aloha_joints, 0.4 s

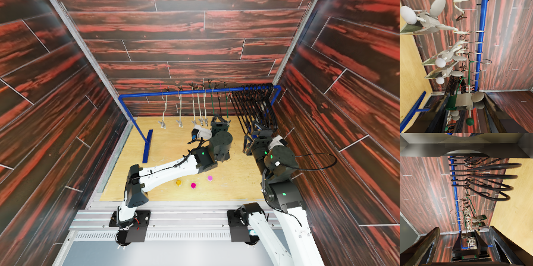R joints 8 38 53 -17 4 92, 277 -275 397, 100 8 -3, -4 2 -100, 90. L joints -68 122 117 9 -70 -86, 352 -138 386, 100 4 2, -2 -1 100, 53. Camera -47 -63 796, 62 0 -79, -1 -100 0
[-1.187, 2.131, 2.045, 0.163, -1.222, -1.495, 0.59, 0.134, 0.666, 0.931, -0.291, 0.063, 1.600, 0.99]

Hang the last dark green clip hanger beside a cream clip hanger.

[-1.173, 2.159, 1.960, 0.254, -1.201, -1.515, 0.52, 0.134, 0.666, 0.931, -0.291, 0.063, 1.600, 0.99]
